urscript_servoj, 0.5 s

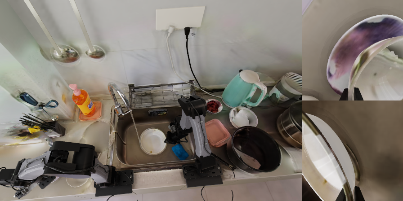R joints 10 140 39 20 -34 20, 236 -86 -166, 1 58 -82, -14 -81 -57, 11. L joints 89 89 57 -45 14 -46, 42 537 83, 23 21 -95, 70 64 31, 9. Camera -141 26 902, 57 -3 -82, -9 -100 -3
servoj([0.1741, 2.4517, 0.6771, 0.3416, -0.5919, 0.3445]) # right
rq_move(224) # right
servoj([1.5464, 1.5521, 1.0020, -0.7898, 0.2405, -0.7962]) # left
rq_move(231) # left

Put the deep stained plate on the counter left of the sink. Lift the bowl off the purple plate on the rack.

servoj([0.1984, 2.2206, 0.6220, 0.2358, -0.6013, 0.3616]) # right
rq_move(255) # right
servoj([1.5394, 1.6067, 1.3106, -0.8921, 0.2368, -0.9367]) # left
rq_move(255) # left
